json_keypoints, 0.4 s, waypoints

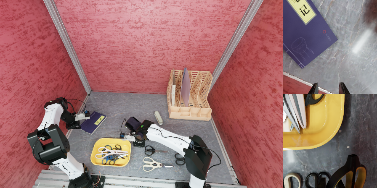R 219 29 101, 14 19 -97, 99 1 14, 13. L 285 435 129, 7 -15 -99, -86 -51 1, 29. Camera -86 -17 862, 69 5 -72, 7 -100 0
{"right": {"points": [203.1, 6.9, 217.8, 203.1, 29.0, 98.7, 235.5, 29.4, 103.3]}, "left": {"points": [276.8, 453.1, 247.2, 264.3, 422.5, 129.2, 306.6, 447.4, 128.5]}}

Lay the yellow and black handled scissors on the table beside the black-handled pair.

{"right": {"points": [228.4, -64.3, 165.1, 253.3, -49.3, 48.2, 272.4, -48.2, 54.2]}, "left": {"points": [276.8, 452.8, 247.4, 263.9, 422.3, 129.4, 306.8, 447.5, 128.7]}}
